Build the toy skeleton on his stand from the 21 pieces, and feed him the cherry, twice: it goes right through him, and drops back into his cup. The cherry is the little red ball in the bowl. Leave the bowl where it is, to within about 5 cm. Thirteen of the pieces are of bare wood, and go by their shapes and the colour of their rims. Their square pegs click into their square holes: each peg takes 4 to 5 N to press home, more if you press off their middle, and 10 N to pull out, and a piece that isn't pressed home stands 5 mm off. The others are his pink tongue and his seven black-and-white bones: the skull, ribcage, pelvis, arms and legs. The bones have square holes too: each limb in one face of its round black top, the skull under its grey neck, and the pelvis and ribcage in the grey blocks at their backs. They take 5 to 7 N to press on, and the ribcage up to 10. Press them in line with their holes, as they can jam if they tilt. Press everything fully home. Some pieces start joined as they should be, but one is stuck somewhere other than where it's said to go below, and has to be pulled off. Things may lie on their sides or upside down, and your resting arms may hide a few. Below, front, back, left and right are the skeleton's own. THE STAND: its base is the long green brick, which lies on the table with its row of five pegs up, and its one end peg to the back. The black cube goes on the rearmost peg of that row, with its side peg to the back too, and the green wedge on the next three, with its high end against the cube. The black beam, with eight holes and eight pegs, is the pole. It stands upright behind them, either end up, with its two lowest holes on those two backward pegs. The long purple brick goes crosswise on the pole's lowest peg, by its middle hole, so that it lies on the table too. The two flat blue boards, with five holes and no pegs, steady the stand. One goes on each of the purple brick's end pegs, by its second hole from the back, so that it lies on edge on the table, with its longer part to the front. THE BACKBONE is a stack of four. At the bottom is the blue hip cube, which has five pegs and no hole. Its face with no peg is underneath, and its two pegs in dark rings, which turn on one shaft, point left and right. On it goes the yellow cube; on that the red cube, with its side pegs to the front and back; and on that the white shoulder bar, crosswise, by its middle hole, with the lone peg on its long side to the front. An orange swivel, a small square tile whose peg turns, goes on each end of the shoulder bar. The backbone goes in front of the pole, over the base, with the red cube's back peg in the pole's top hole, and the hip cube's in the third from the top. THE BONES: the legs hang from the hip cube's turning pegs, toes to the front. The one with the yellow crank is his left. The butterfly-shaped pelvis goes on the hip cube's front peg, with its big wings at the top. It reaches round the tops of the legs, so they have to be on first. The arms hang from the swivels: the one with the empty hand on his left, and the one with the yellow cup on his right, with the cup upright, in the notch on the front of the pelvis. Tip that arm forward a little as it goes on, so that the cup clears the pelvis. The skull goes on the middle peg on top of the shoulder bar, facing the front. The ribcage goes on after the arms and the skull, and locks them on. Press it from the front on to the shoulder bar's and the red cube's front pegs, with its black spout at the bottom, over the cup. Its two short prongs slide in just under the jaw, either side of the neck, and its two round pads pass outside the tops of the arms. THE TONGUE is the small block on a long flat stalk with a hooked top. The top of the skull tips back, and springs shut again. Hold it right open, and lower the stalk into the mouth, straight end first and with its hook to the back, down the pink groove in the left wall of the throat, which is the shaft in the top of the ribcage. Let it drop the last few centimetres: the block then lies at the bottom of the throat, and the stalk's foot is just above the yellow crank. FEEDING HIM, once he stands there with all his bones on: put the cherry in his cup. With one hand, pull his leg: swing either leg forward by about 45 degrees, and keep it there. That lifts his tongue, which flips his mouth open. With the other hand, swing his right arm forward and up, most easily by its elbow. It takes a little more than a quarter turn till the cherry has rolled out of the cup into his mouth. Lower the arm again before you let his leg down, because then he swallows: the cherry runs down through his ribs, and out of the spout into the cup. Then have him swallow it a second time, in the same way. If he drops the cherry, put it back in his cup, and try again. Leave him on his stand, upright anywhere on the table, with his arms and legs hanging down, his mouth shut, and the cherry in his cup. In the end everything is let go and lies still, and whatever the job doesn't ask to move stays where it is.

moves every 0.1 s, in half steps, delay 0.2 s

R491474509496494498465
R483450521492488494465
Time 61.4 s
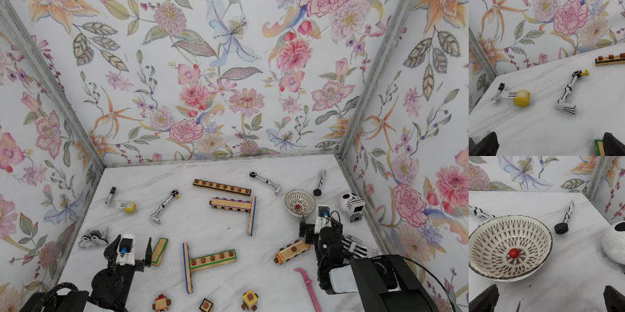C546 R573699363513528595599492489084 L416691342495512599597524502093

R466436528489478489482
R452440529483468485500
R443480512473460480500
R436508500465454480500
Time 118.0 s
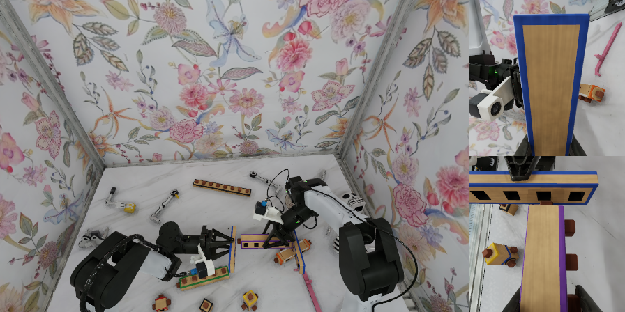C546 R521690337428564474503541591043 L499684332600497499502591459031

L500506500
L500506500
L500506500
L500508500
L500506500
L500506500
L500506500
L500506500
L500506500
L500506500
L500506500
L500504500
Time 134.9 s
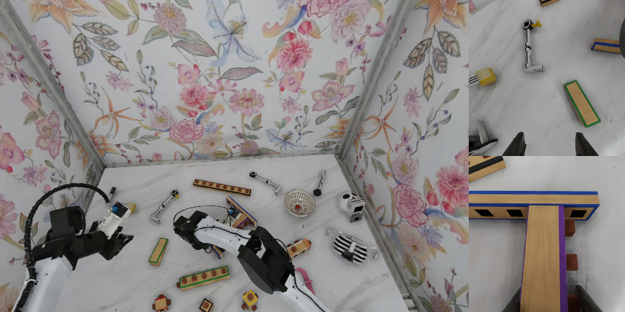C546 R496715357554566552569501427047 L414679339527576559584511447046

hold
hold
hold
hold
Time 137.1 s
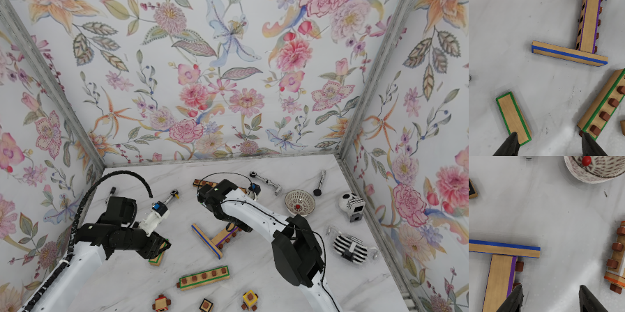C546 R516694358549582531574480436049 L445685333538587531581485443057

R508484499489490511500 L548530441465486520500
R498482500495492512500 L542532436467486522500
R494482502497494510500 L538530434468486524500
R496482500499496510500 L534530432472486528500
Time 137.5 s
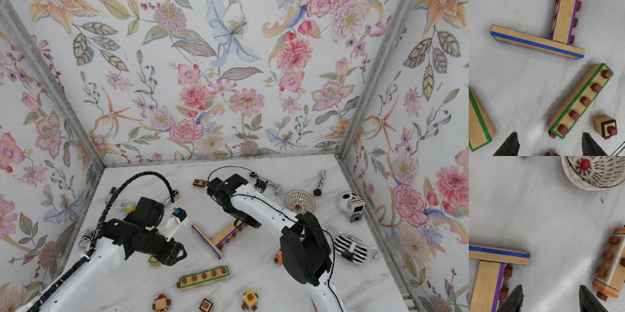C546 R519693358546584528577477441049 L458688325533593517582480446057

R496480500499498510500 L530528430474486530500
R496480500499498510500 L527528428476486533500
R496480500499500510500 L521530427480486535500
R496480502501500510500 L515530427484486537500
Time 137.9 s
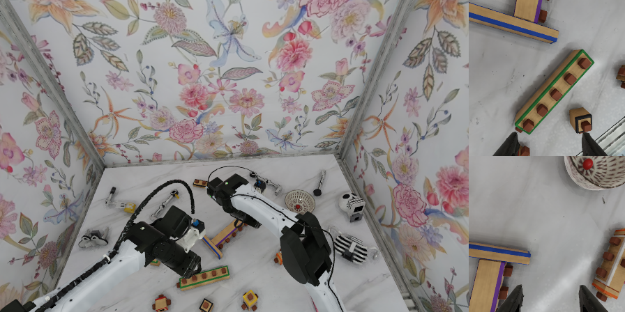C546 R518694358546584528578477442049 L469691314525597505584481449057

R496480502501500510500 L506528432488486537500
R498480502501500510500 L493522449492486532500
R498480502501500510500 L486520461496486530500
R496478502501500510500 L482520467498488528500
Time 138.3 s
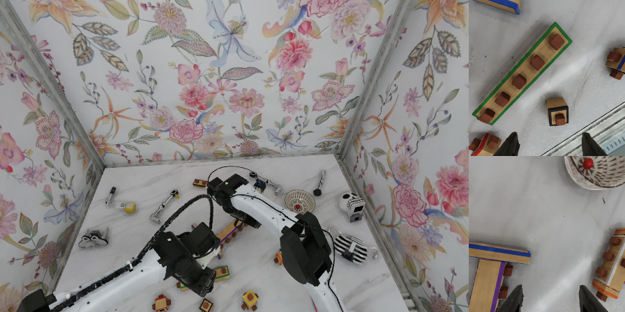C546 R518694358546584528578477442049 L476694303514599499586487451057

R498480500499500510500 L480522469498492528500
R498478500501500510500 L480520473500494526500
R498478500501500510500 L477516479501494524500
R498480502501500510500 L473514484501494522500
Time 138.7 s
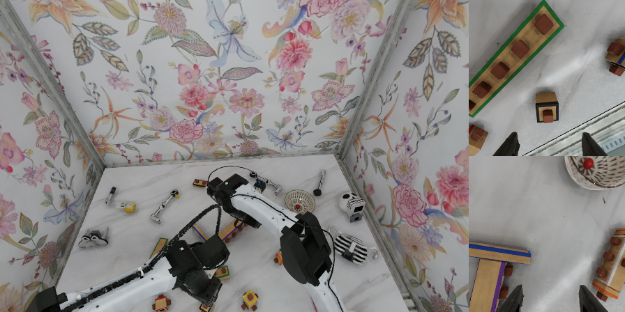C546 R518694358546584528578477442049 L478697298508600499588493454057

R498480502501500510500 L471516486501496520500
R498480500501500510500 L471520488501496520500
R498478500499500510500 L471524486501498520500
R498478500499500510500 L471526486501498520500
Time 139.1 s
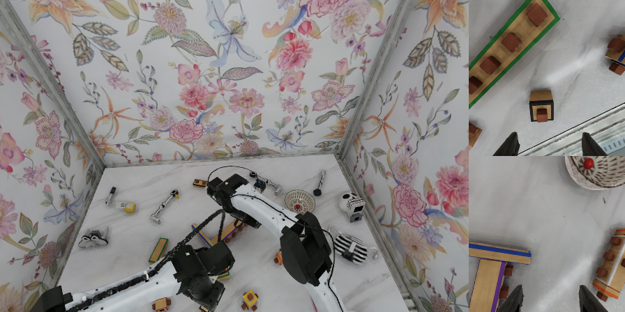C546 R518694358546584528578477442049 L479697297506600499589494455057

R498478502501500510500 L469524490501498520500
R498478502501500510500 L466522492499498520500
R498478502501500510500 L464520494499500520500
R498478502501500510500 L464518494501500518500
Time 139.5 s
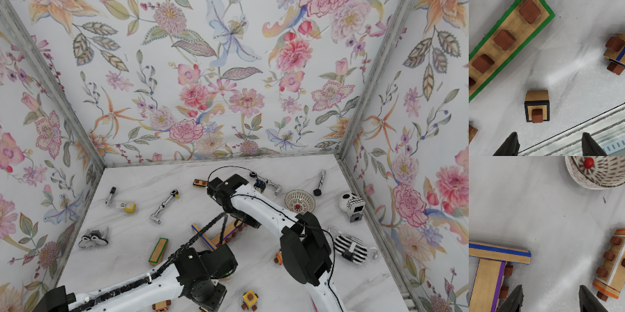C546 R518694358546585528578477442049 L480698296505600499589495455057

R498478502501500510500 L464516494501500518500
R498480502501500508500 L464516494501500518500
R498486502 L464516494501500518500
R496494500 L464516494501500518500
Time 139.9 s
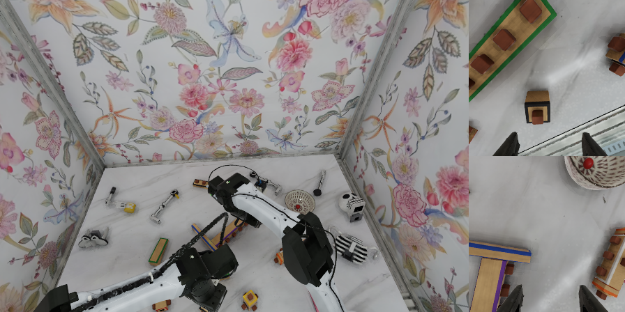C546 R519692358543586528579480442049 L480699296505600499589495456057

R496500500 L464516494501500518500
L466514492499500516500
L474510492497500512500
L484506495498500508500
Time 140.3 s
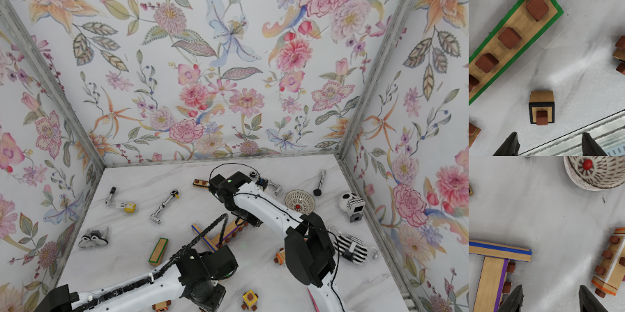C546 R518691358543586528579480442049 L478700296501600500590499456057

L488504495
L488504495
L490502495
L490502495
L490502495
L490502495
L490502495
L490502495
L490502495
L492502496
L494502498
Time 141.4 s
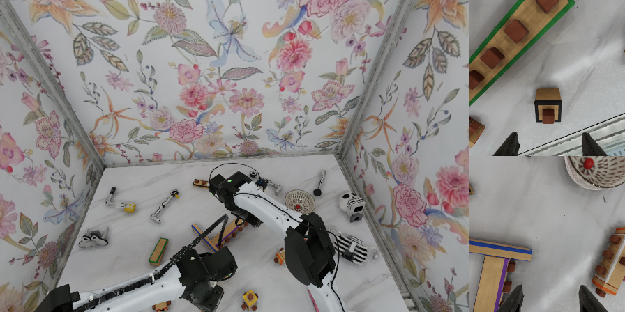C546 R518691358542586528579480442049 L476700296499600500590501456057

L496502500
hold
hold
L498520498
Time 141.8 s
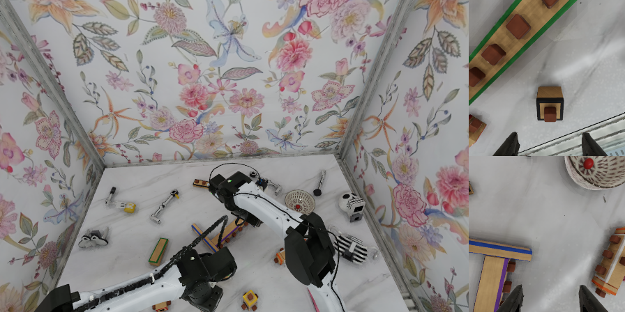C546 R518691358542586528579480442049 L476700295498600500590502456057

L500538496500498500500
L502550498
L512548505
L517532509504498492500
L519526511504500492500
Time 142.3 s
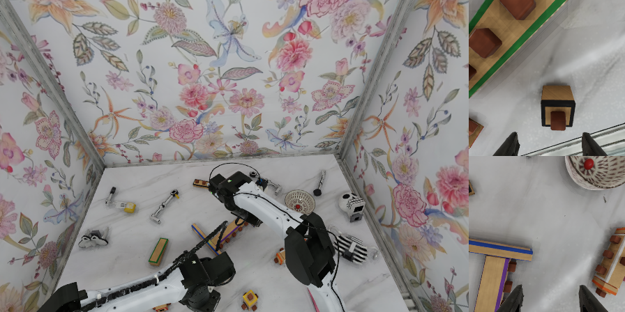C546 R518691358542586528579481442049 L473708293494600497590504456057

L517522511504500492500
L515522509502500494500
L512520507
L512516507
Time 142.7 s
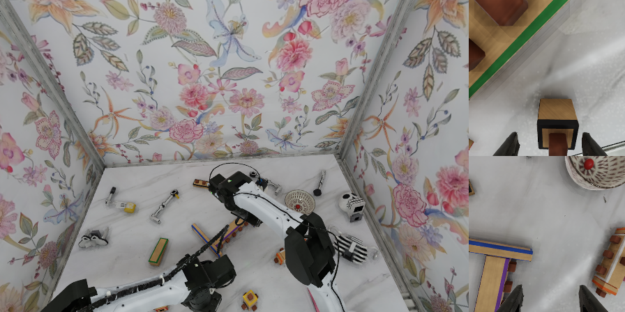C546 R518691358542586528579481442049 L474712294495600498590503456057

L512516505
L512518505
L512516505
L510510505
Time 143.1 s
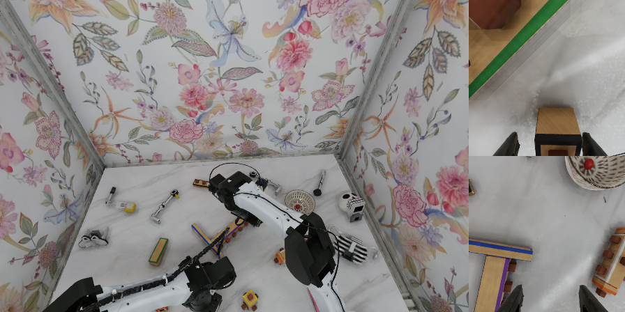C546 R518691358542586528579481442049 L474714294495600498590503456057

L510504505
L510502505
L510500505
L508500504502500496460
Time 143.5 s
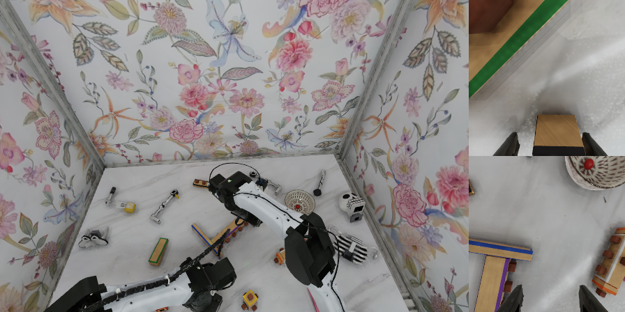C546 R518691358542586528579481442049 L474715294496600498590503456057

L508500502502500496460
L508500502502500496463
L508500502500500496471
L508500502500500496470
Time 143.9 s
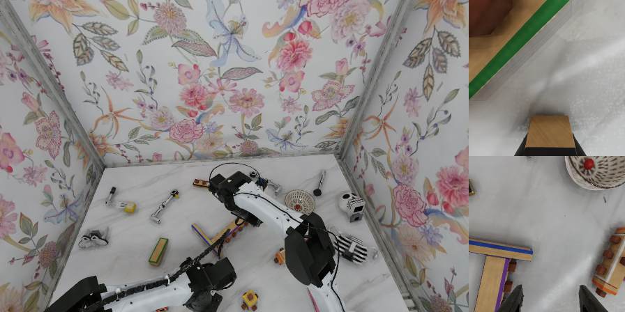C546 R518691358542586528579481442049 L474715294496600498590503456031

L508500502502500496470
L508500502
L508500502
L508500502
L508500502
L508500502
L508500502
L508500502
L508500502
L508500502
L506500502
L506500502
L506500502
L506500502
L506500502
L508472502
L508444504
L499416514500512498490
L485392523500526500490
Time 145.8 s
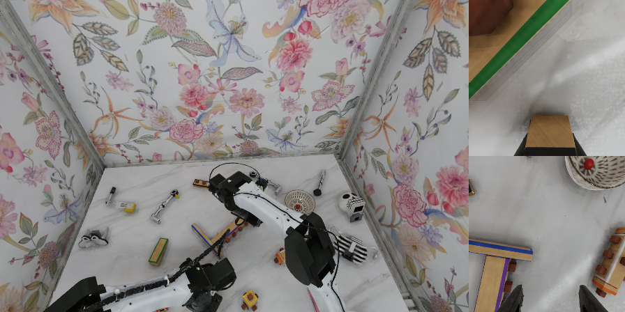C546 R518691358542586528579481442049 L476713295498600500590502456031

L460404526498540504490
L440426524495550510490
L433446518493556514490
L437454516493560514490
